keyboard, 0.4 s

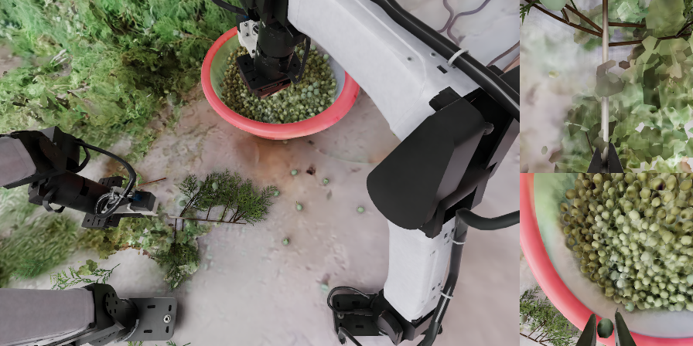R 13 399 350, -10 98 20, 90 1 44, 13. L -258 547 140, 42 91 -5, -9 -2 -100, 3. Camera 571, 1 92 40, 100 -2 0

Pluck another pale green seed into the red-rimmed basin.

R> d4 f31 w9 k2 l1 x2 L> x3
